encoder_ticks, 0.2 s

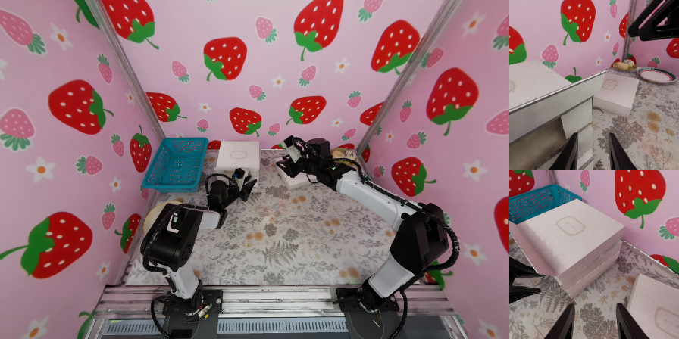R joints 27 101 83 -11 -16 -9, 453 -29 240, 63 62 -47, 70 -71 0, 41. L joints -17 103 40 57 29 3, 421 98 155, 70 -71 -9, -71 -71 0, 30. Camera -51 89 798, 64 -1 -77, -1 -100 0
2353,3201,2993,1922,1866,1941,41,1857,3225,2501,2702,2374,2086,30

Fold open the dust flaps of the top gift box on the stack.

2353,3302,3123,1883,1839,1927,41,1877,3242,2512,2709,2393,2089,19
